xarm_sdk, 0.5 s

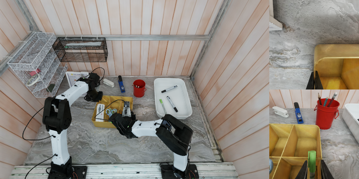R 333 -26 103, 90 -9 -43, -9 -100 4, 24. L 439 199 73, 19 -3 -98, -9 -100 1, 3. Camera -124 -59 878, 64 -1 -77, -1 -100 0
right.set_servo_cartesian([332.9, -26.2, 103.2, 175.1, -64.7, -0.6])
right.set_gripper_position(214)
left.set_servo_cartesian([439.2, 198.8, 73.3, 179.4, -11.1, -5.1])
left.set_gripper_position(25)

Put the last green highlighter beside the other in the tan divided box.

right.set_servo_cartesian([336.2, -65.4, 130.5, 177.8, -49.8, 5.9])
right.set_gripper_position(294)
left.set_servo_cartesian([433.5, 200.0, 69.4, 180.3, -9.9, -5.8])
left.set_gripper_position(0)
